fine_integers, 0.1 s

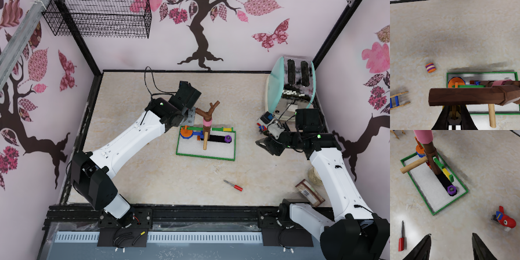R 258 -213 180, 43 52 -74, 76 -65 -1, 51. L 341 85 218, 58 -7 -81, -12 -99 -1, 13. Camera -120 42 918, 49 0 -87, 0 -100 0
25833,-21298,17955,-24278,-11238,-9317,5097,34074,8483,21804,29524,-1867,9536,1283

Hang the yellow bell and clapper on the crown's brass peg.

25838,-21298,17932,-24278,-11262,-9313,5162,34092,8564,21769,29538,-1867,9531,3752
